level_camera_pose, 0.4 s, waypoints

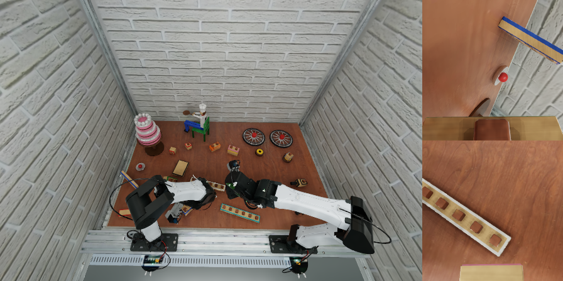R 97 734 328, -29 77 57, 93 10 34, 30. L -188 792 311, -77 49 41, -59 -79 -17, 63. Camera 889, 1 79 62, 100 -1 0
R524683332471577557593510534030 L453698328423549541441421483063

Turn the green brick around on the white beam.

R527689321466571562588501547000 L453698328423549541441421483023
